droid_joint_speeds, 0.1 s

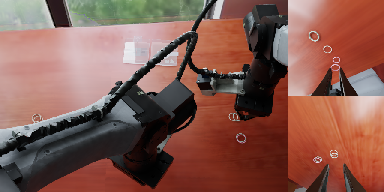R joints 3 110 78 -58 0 -72, 349 -214 36, -1 0 -100, 96 -26 0, 35. L joints -47 101 66 -55 0 -12, 209 8 39, -1 0 -100, -57 -82 1, 19. Camera -1 0 696, 50 0 -87, 0 -100 0

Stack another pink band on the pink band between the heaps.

[0.02, 0.02, -0.08, 0.11, 0.00, 0.02, 0.62, -0.03, -0.02, -0.20, 0.25, -0.01, -0.02, 0.83]
